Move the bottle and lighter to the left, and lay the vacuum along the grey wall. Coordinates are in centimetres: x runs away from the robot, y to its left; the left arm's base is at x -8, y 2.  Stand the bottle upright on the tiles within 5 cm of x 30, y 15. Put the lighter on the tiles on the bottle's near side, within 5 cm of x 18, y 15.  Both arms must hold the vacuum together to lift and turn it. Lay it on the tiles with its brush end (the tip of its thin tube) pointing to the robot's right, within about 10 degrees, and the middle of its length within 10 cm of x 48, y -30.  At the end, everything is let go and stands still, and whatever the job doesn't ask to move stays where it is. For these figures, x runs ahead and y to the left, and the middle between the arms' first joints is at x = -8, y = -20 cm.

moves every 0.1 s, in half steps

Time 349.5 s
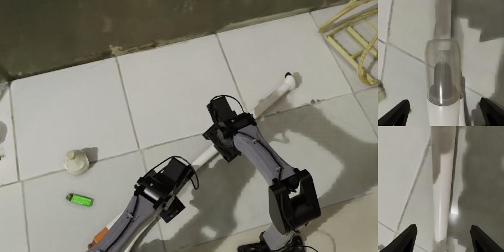C564 R526779367491597522567523429070 L480775325493596527566525429092

R501486504 L487512494496496509500
R500494502 L487512494498498510500
L487512494498498510500
L487512494498498510500
L485512493498496510500
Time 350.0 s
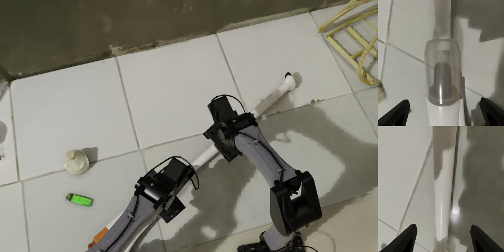C564 R526778367490597523567524429070 L480775325493596527565525429092

L485512495498496510500
L487510495497498508500
L489508496497498506500
L491508496497498506500
L491508496497498506500
L491508496497498506500
L491508496497498506500
L491508496497498506500
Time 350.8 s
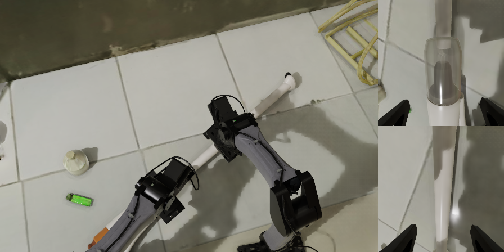C564 R526778367490597523566524429070 L479776325492596527565526429092

L491508496497498506500
L491506496499498506500
L492502497
L494500497
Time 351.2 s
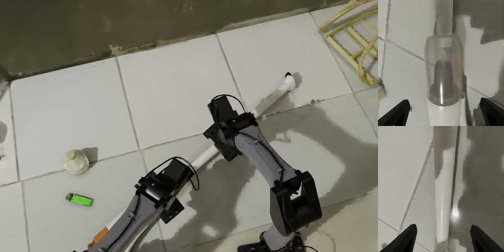C564 R526778368490597524566524429070 L479776325490596527565526429092

L496500497
L496500497
L497500495
L497500495
L497500495
L497500495
L497500495
L497500495
L499502496
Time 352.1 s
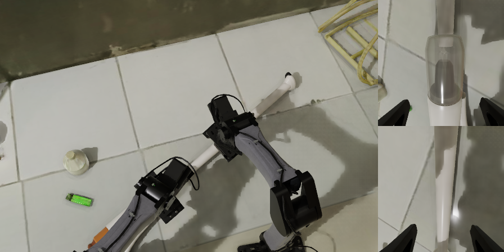C564 R526777368490597524566524429070 L478776325490596527566527429092

hold
R501518504 L500518502
R502534511 L501534508
R501562516 L501556516
R501584518 L503564527
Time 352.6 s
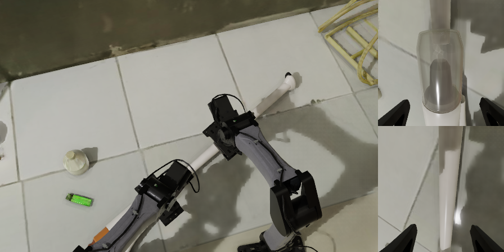C564 R525779370489596526566527429070 L478783324487596524565526429092

R502584511494498497500 L507546528505500497500
R500582510494498497500 L506538532507500495500
R498572512 L504532533507502493500
R498572510 L501536529505502495500
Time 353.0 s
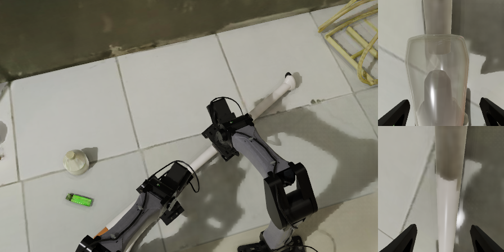C564 R525786372489596526565526429070 L478789326487596524566526430092

R501572504496496497500 L500534524505504497500
R502560500494496497500 L506520521505504495500
R504552499494496497500 L505516519505504495500
R504550499494496497500 L503514519505504497500
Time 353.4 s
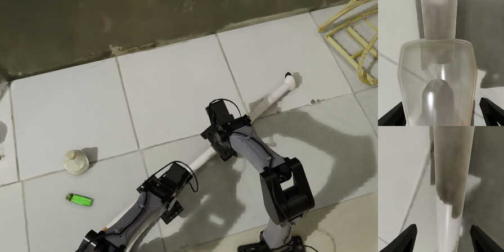C564 R524791373489596527565527429070 L477794328488596525566527430092

R505554497494496497500 L501518516
R505558495492496497500 L501520514
R505560493492496497500 L499518516
R505558493492496497500 L499516516
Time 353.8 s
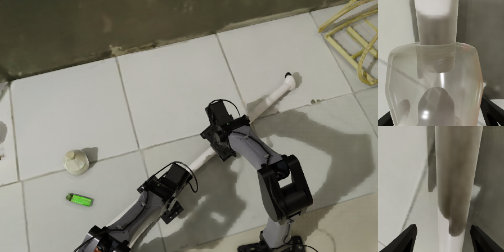C564 R524793374489596527565528429070 L477797329488596525566527430092

R506550491492496497500 L499510514
R508544489492496497500 L502506513
R508540487493496495460 L502502511500504498460
R508540487493496495460 L501502508500504498460
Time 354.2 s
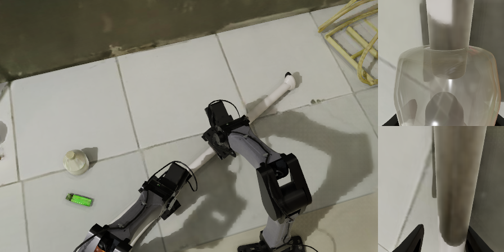C564 R524795374489596526565527429042 L476797330486595528566530432073

R509540485493496495460 L504504503497504495460
R505534493494496497468 L509506498495506493460
R505534493494496497469 L511506498495506493460
R505534493494496497469 L511504498495506495460
